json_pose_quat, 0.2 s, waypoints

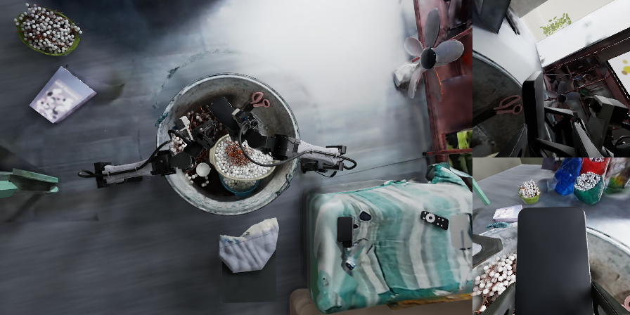R 188 -45 414, 63 66 -41, 67 -73 -13, 70. L 171 27 456, 78 -62 -2, -26 -36 89, 44. Camera 6 -1 1635, 3 -4 -100, -6 -100 4
{"right": {"position": [0.188, -0.045, 0.414], "rotation": [0.247, -0.795, -0.273, -0.483], "gripper": 0.070}, "left": {"position": [0.171, 0.027, 0.456], "rotation": [0.542, 0.699, 0.154, 0.440], "gripper": 0.044}}

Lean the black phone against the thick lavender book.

{"right": {"position": [0.184, -0.051, 0.433], "rotation": [0.256, -0.785, -0.263, -0.499], "gripper": 0.030}, "left": {"position": [0.187, 0.022, 0.440], "rotation": [0.549, 0.699, 0.142, 0.436]}}
